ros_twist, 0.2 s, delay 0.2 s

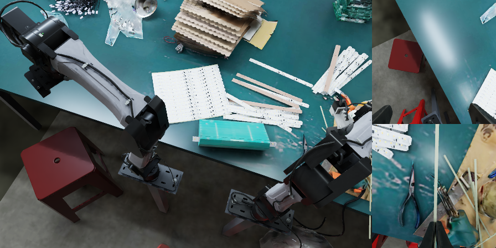R 262 -347 109, 23 -2 -97, 35 -93 11, 4. L 94 455 303, 24 40 -88, 88 -47 2, 92. Camera -211 -1 885, 43 14 -89, 33 -94 1

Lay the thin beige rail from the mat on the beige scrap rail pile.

right_twist: {linear: {x: -0.019, y: -0.126, z: -0.058}, angular: {x: -0.10, y: 0.02, z: -0.19}}
right_gripper: {position: 0.000}
left_twist: {linear: {x: 0.000, y: 0.000, z: 0.000}, angular: {x: 0.00, y: 0.00, z: 0.00}}
left_gripper: {position: 0.092}
